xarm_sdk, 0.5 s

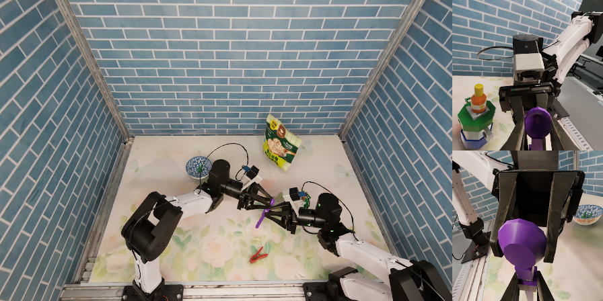R 216 -84 184, 20 97 -11, 94 -22 -27, 18. L 229 -79 232, -41 -91 -1, -88 39 27, 28. Camera -112 71 916, 63 -2 -77, -2 -100 1
right.set_servo_cartesian([215.5, -83.8, 183.6, -113.1, -73.1, 10.6])
right.set_gripper_position(164)
left.set_servo_cartesian([229.4, -79.1, 231.8, 91.9, -74.4, -26.1])
left.set_gripper_position(264)

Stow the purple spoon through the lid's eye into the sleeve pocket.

right.set_servo_cartesian([217.3, -83.8, 199.0, -112.5, -74.9, 10.0])
right.set_gripper_position(30)
left.set_servo_cartesian([227.3, -77.8, 222.4, 92.9, -73.3, -27.3])
left.set_gripper_position(167)
